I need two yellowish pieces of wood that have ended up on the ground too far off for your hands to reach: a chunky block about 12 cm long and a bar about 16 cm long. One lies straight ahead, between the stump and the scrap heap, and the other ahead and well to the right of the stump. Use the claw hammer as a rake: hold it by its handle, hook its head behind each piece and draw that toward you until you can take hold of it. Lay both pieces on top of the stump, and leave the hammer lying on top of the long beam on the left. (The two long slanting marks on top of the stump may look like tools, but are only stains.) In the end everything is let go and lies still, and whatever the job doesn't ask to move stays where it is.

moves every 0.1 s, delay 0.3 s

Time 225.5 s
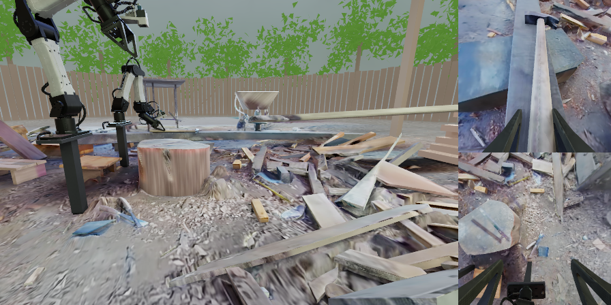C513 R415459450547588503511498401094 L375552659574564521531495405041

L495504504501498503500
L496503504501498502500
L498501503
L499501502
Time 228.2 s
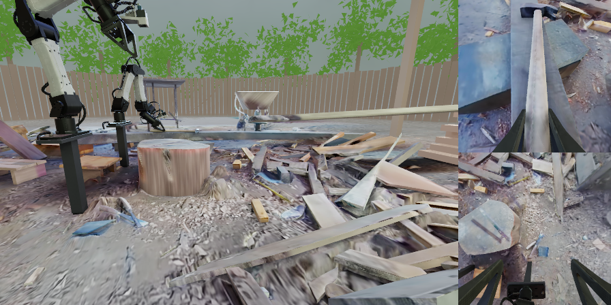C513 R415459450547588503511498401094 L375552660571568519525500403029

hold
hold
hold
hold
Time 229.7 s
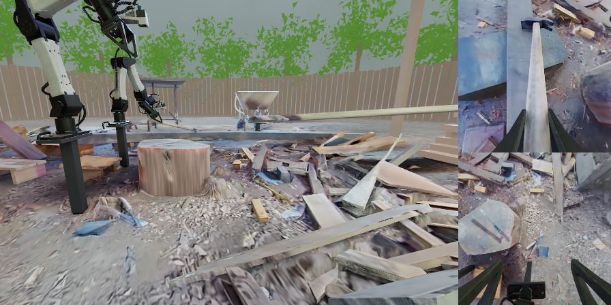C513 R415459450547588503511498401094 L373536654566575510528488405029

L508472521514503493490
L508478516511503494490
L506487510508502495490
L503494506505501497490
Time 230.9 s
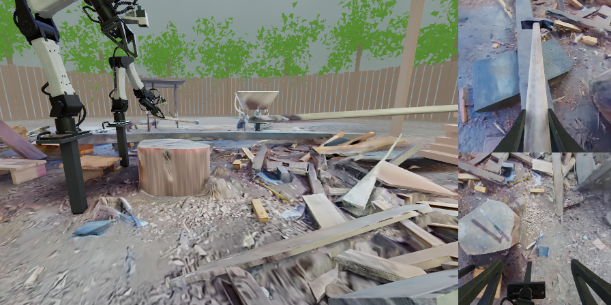C513 R415459450547588503511498401094 L376528660571568518524500403029

L499503497
L499502498
hold
hold
L512500491499501501490
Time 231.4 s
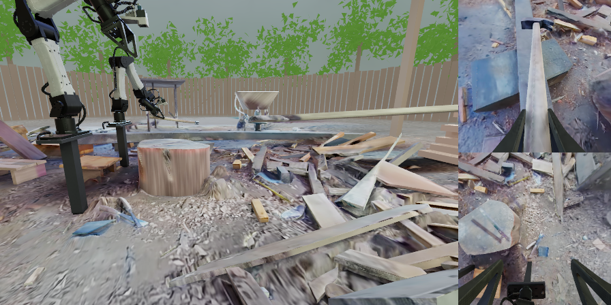C513 R415459450547588503511498401094 L375529660571568517524499403029

L524499482499502502490
L534498476499503502490
L529498481500502502490
L528499484500500503490
L527499488501498504490
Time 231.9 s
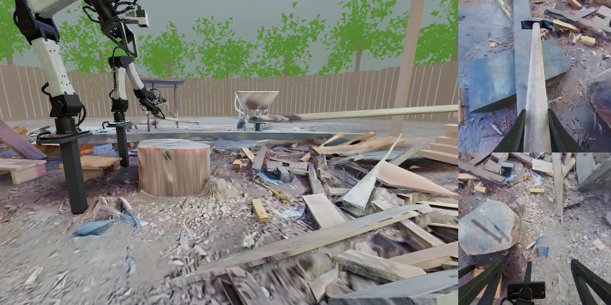C513 R415459450547588503511498401094 L381528655571569514522498402029

L531498489503497505490
L526498492504498503490
L526497492504498503490
L528496494505497503490
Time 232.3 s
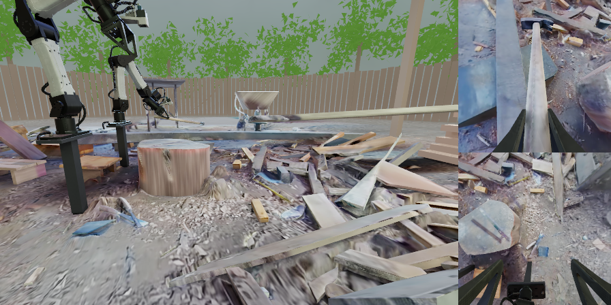C513 R415459450547588503511498401094 L391528646571570508516495401029

L534495493507496504490
L530493498507497502490
L533490500508497501490
L536488504509496500490
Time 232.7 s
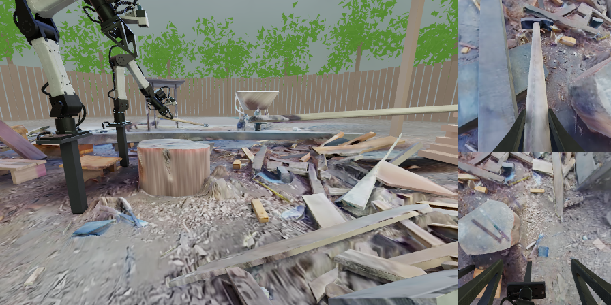C513 R415459450547588503511498401094 L399529638569573503513492401029

L543487504510495500490
L540486509510496499490
L543487508510496499490
L544490508510495500490
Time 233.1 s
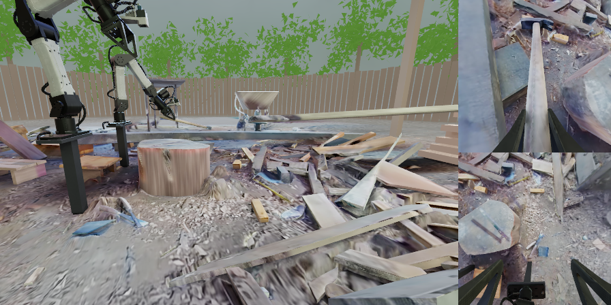C513 R415459450547588503511498401094 L406529629566575499509491401029

L548492503510495501490
L540492506510495500490
L541493505509495500490
L542494505509494501490
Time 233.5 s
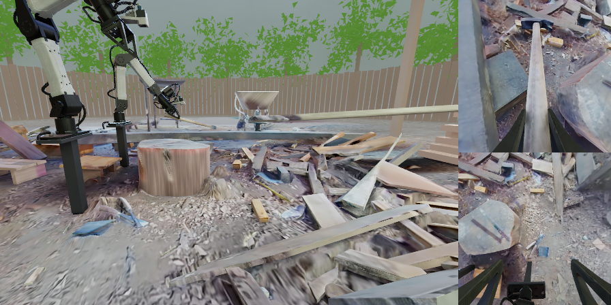C513 R415459450547588503511498401094 L416527624566575497505491401029

L549495503510494502490
L540495505510494501490
L540498504510495502490
L541501503510494503490
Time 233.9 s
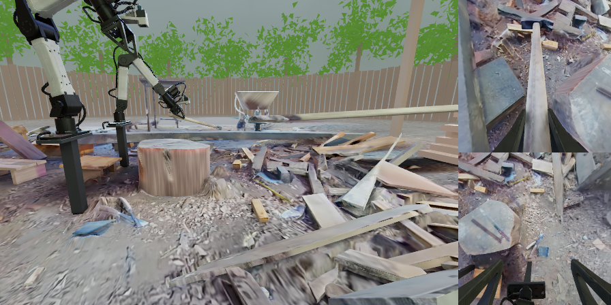C513 R415459450547588503511498401094 L426527618565576494502491400029

L548504501510494504490
L540502505511494503490
L540504504511494503490
L541506504511494504490
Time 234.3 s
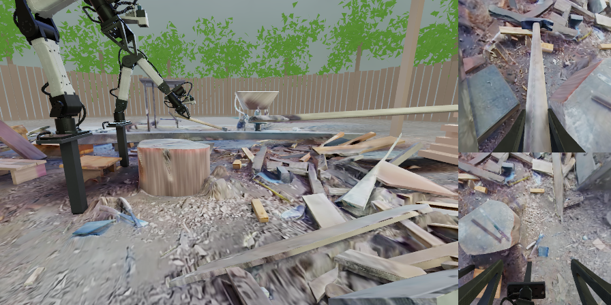C513 R415459450547588503511498401094 L436527612562578492498491400029

L548510502511494505490
L539508505511494504490
L537511503511495505490
L538514503512495506490
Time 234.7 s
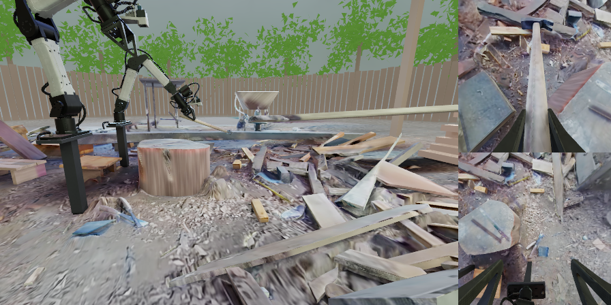C513 R415459450547588503511498401094 L446530607558581490496490401029

L545519502512495508490
L536516505512494506490
L533517503512495507490
L532519502512495508490
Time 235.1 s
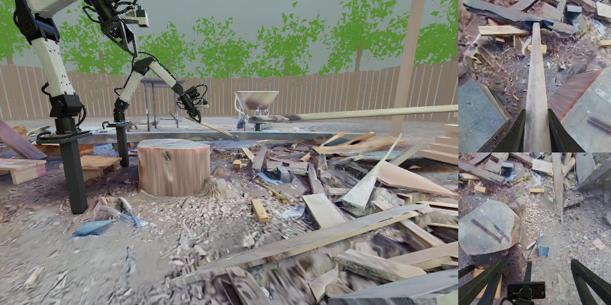C513 R415459450547588503511498401094 L456534602553584488494490401029

L538522501513495508490
L531520503513495507490
L524518504513496507490
L520517506513496507490
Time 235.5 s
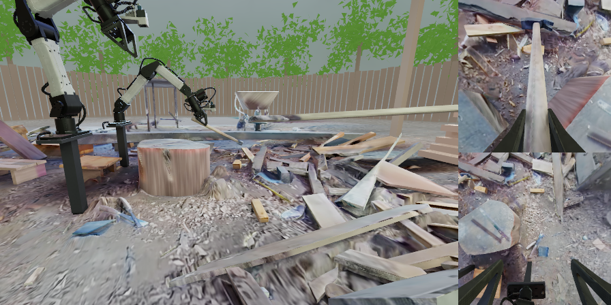C513 R415459450547588503511498401094 L466538597548587487492489401029

L520517508513495507490
L517516509514495506490
L513515510514495505490
L509514510513495505490
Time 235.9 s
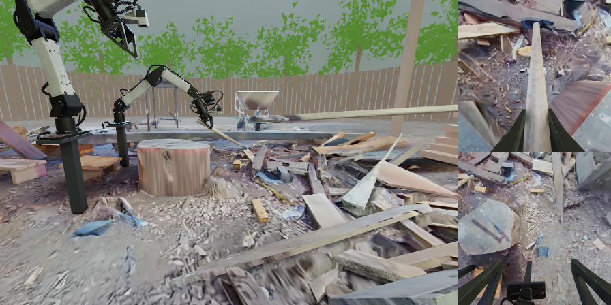C513 R415459450547588503511498401094 L473542593543589486491488401029

L509513511513495505490
L509513511513496504490
L509512511514496504490
L509512510514496504490
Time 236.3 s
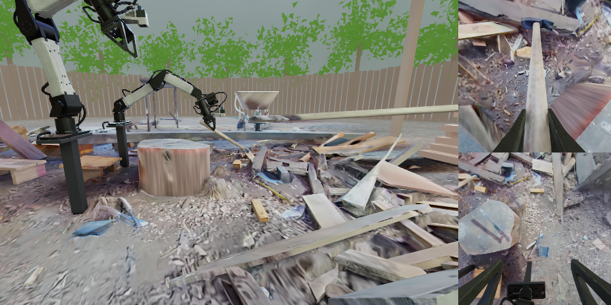C513 R415459450547588503511498401094 L477544592540591486491488401029

L507511511514496503490
L503511512513496503490
L500510513513496503490
L501510515513495502490
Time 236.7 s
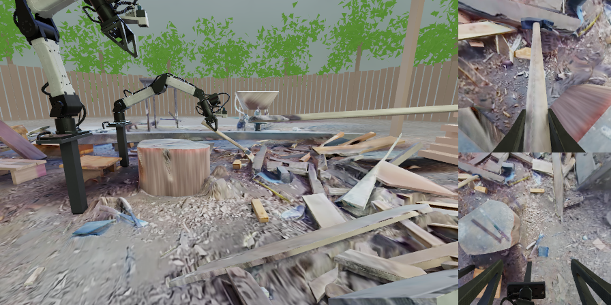C513 R415459450547588503511498401094 L480545591539591486491488401029

L503509515513495501490
L504508515513496501490
L504507515513496501490
L502505514512496501490
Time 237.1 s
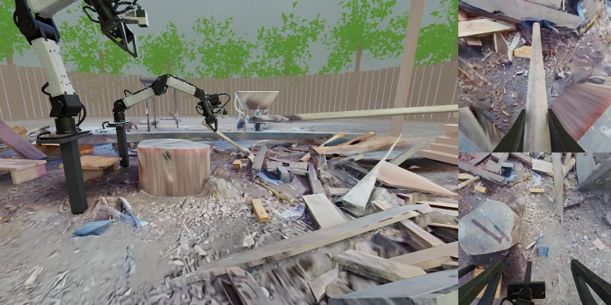C513 R415459450547588503511498401094 L479546591537592486491488401029

L499503514510496501490
L499501513509497501490
L499500512507497500490
L500500510505498500490
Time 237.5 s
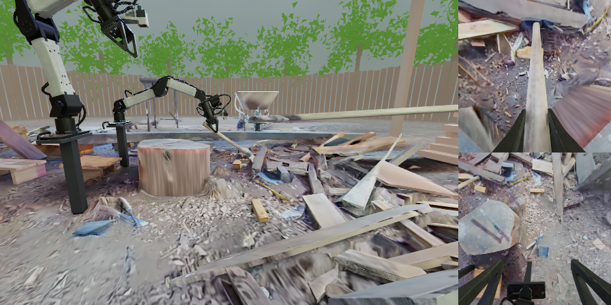C513 R415459450547588503511498401094 L480548591537593491492494401029

L500500507503498500490
L500500504
L500499502
hold
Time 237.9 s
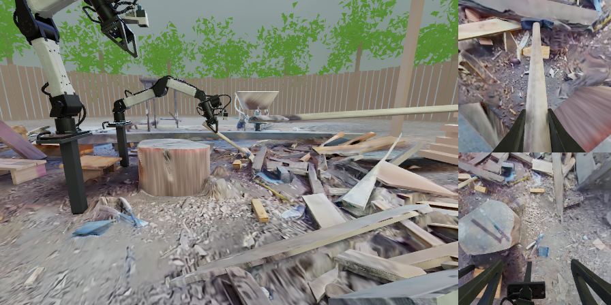C513 R415459450547588503511498401094 L479548594536593497494499400029

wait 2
L499513499
L499528499500499501490
L498541498500498502490
L498552497500497503490
L490544492500494506490
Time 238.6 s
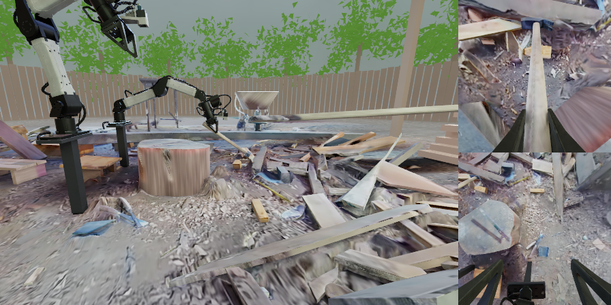C513 R415459450547588503511498401094 L479549594536593498494500400029

L482530487500491509490
L476507483500489511490
L469493481500489513490
L459487483499491518490
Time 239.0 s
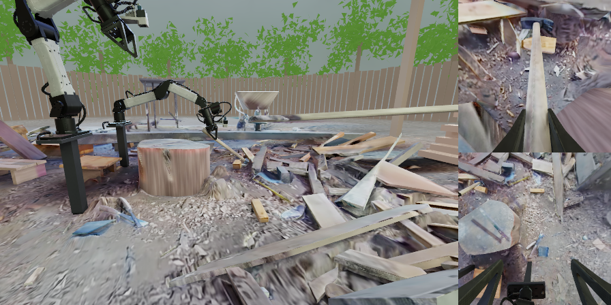C513 R415459450547588503511498401094 L477561593532595499499500400029

L448482486499493522490
L440477491499497526490
L435475494499500527490
L431478498500505526490
